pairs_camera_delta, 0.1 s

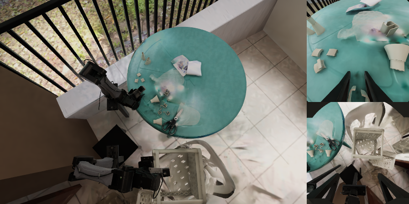R 2 337 804, 44 19 88, 10 96 -26, 92. L -87 -68 1225, 61 -36 71, 61 78 -12, 34. Camera 1180, 0 -28 -96

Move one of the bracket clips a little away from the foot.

R: position x=+0 y=+0 z=+0 rotation rx=+0.0 ry=+0.0 rz=+0.1 | L: position x=+7 y=+2 z=-1 rotation rx=-2.6 ry=+4.2 rz=-3.1 grip=-34
